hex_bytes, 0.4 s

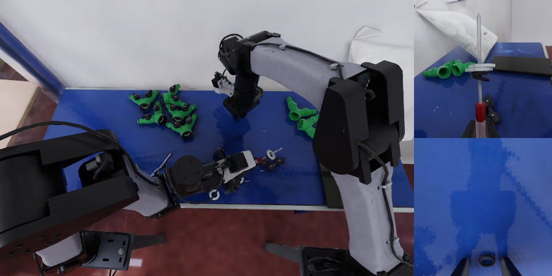R 87 536 337, 1 100 -1, 72 -1 69, 32. L 99 471 154, 94 13 32, 30 13 -94, 10. Camera 549, -3 90 43, 100 4 0

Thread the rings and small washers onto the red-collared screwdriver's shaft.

8138127D47E07F17FFE65800800800800800800FFF
